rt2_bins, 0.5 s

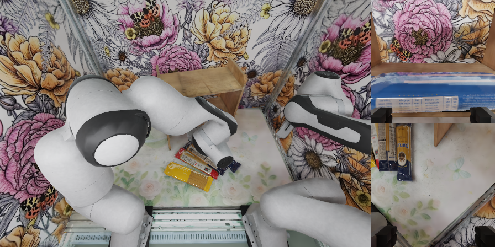R 309 -394 319, 0 0 -100, 74 -67 0, 78. L 398 -41 241, 92 19 -33, 21 -98 2, 77. Camera -131 58 881, 65 -1 -76, -1 -100 0

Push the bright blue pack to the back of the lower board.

0 128 128 128 128 128 128 1 128 128 128 129 128 128 0
